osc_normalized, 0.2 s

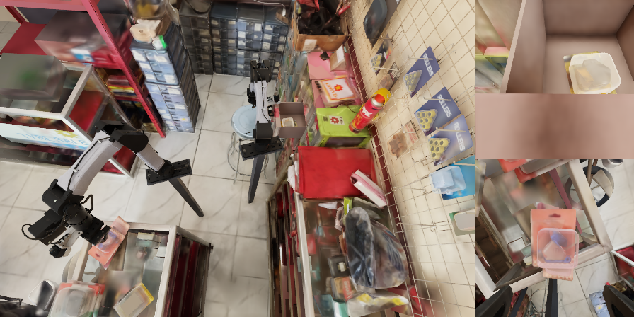R 231 -490 456, 19 -19 -96, -69 -72 0, 92. L -323 441 83, 21 75 -63, 96 -28 -1, 64. Camera 466 -26 1313, -39 11 -91, 28 96 0

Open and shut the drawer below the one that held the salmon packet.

[0.000, 0.000, 0.000, 0.000, 0.000, 0.000, -1.00, 0.035, 0.134, -0.004, 0.109, -0.033, 0.008, -0.16]
